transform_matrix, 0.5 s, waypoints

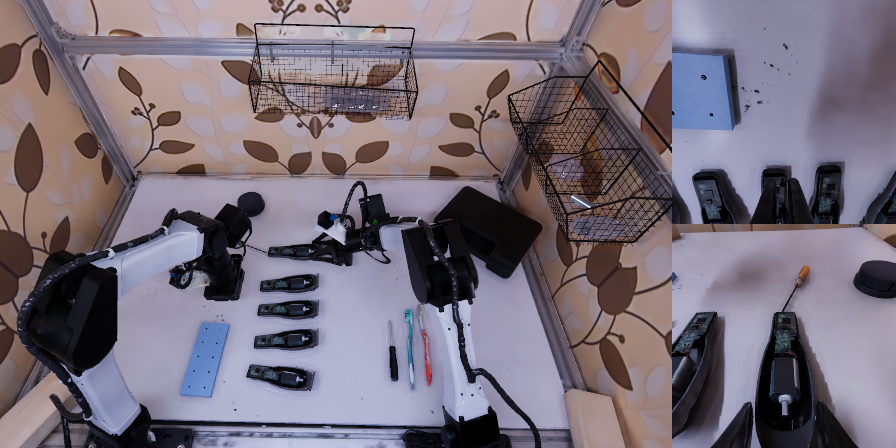R 455 -14 30, 5 91 -42, 100 -7 -1, 41. L 301 165 67, 4 -4 -100, 100 1 4, 5. Camera -146 -72 862, 64 1 -77, 1 -100 0
right matrix: 0.040 0.998 0.053 0.455 0.417 -0.065 0.907 -0.014 0.908 -0.014 -0.419 0.030; gripper: 0.041
left matrix: -0.009 0.999 0.042 0.301 0.999 0.011 -0.041 0.165 -0.041 0.041 -0.998 0.067; gripper: 0.005

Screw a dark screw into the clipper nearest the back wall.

right matrix: 0.040 0.998 0.052 0.455 0.415 -0.064 0.907 -0.014 0.909 -0.015 -0.417 0.030; gripper: 0.036
left matrix: 0.018 0.997 0.068 0.434 0.990 -0.008 -0.139 0.088 -0.138 0.070 -0.988 0.073; gripper: 0.000
